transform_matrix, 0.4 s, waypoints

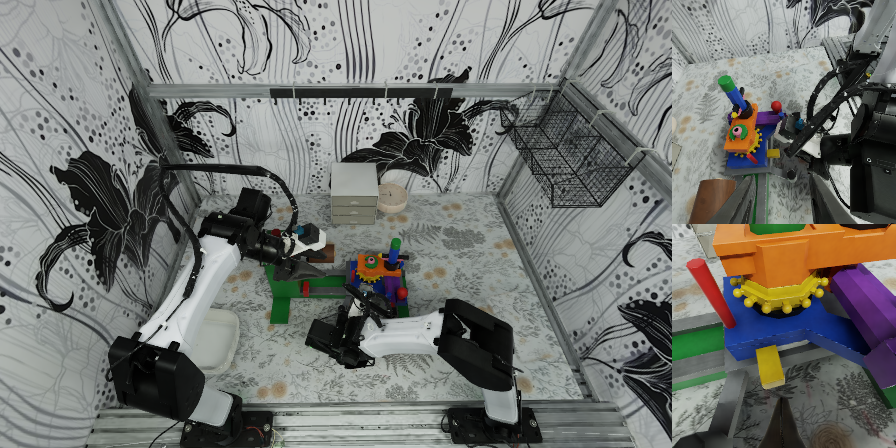R 261 -14 67, 81 -23 -53, -29 -96 -3, 0. L 260 91 289, -1 -86 -51, -99 7 -10, 38. Camera -125 60 884, 64 -1 -77, -1 -100 0
right matrix: 0.501 -0.294 0.814 0.261 -0.184 -0.955 -0.232 -0.014 0.846 -0.033 -0.533 0.067; gripper: 0.000
left matrix: -0.119 -0.993 -0.006 0.260 -0.507 0.065 -0.860 0.091 0.854 -0.099 -0.511 0.289; gripper: 0.038

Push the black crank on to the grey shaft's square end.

right matrix: 0.519 -0.277 0.809 0.267 -0.147 -0.961 -0.234 -0.012 0.842 0.003 -0.539 0.056
left matrix: -0.067 -0.993 -0.101 0.251 -0.538 0.122 -0.834 0.100 0.840 -0.001 -0.542 0.288; gripper: 0.037
